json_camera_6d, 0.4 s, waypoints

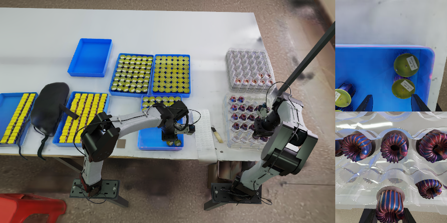R 426 109 922, -8 55 83, 99 11 2, 30. L 21 117 942, 17 46 87, 0 89 -46, 46. Camera 913, 0 -51 -86
{"right": {"position": [0.426, 0.109, 0.922], "rotation": [0.083, -0.829, 0.553, 0.993, 0.113, 0.020], "gripper": 0.030}, "left": {"position": [0.021, 0.117, 0.942], "rotation": [0.985, -0.080, -0.155, -0.001, 0.885, -0.465], "gripper": 0.046}}

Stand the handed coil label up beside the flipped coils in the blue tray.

{"right": {"position": [0.373, 0.078, 0.899], "rotation": [0.244, -0.888, 0.389, 0.912, 0.347, 0.220], "gripper": 0.019}, "left": {"position": [0.037, 0.093, 0.918], "rotation": [0.856, -0.244, -0.456, -0.046, 0.842, -0.537], "gripper": 0.049}}
